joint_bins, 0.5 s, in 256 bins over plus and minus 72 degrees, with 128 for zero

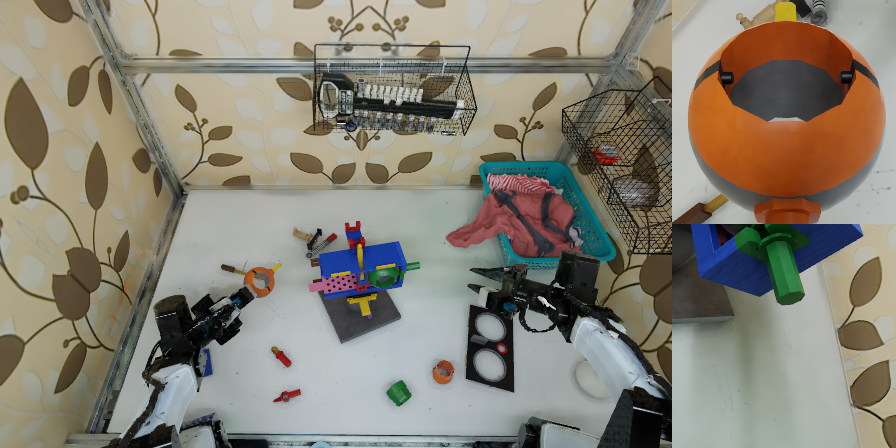R joints -13 70 38 -12 -62 -95, 310 -225 181, 53 79 -32, 63 -11 77, 31. L joints 18 59 16 8 36 56, 298 289 110, 81 -37 -45, -58 -64 -51, 10. Camera -120 54 893, 63 2 -78, 1 -100 -2

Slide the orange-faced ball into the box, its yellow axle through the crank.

133 149 126 161 113 106 86 127 147 123 168 154 167 0
